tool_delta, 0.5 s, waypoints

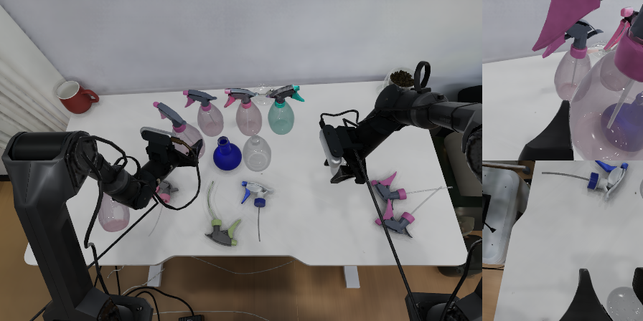R 152 675 318, -40 90 -15, -15 10 98, 41. L -215 692 435, 36 41 84, 93 -10 -36, 75. Camera 850, -8 88 47, 100 10 0

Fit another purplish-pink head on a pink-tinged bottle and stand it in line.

R368447491508450473499 L484392577555505484460
